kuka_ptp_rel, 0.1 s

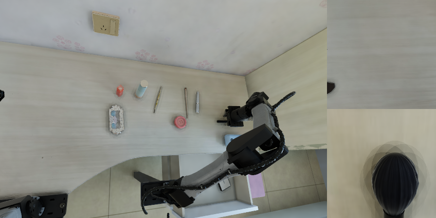R joints -46 131 104 -57 5 44, 307 -574 20, -1 -13 -99, -100 1 1, 42. L joints 12 77 98 -84 7 12, 279 269 309, 47 -2 -88, -4 -100 1, 93. Camera 146 8 705, 27 -32 -91, -4 -95 32

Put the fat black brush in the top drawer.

R: PTP_REL {A1 0.00, A2 -0.19, A3 -0.40, A4 0.31, A5 0.00, A6 -0.03}
R: GRIP(42.3)
L: GRIP(93.2)
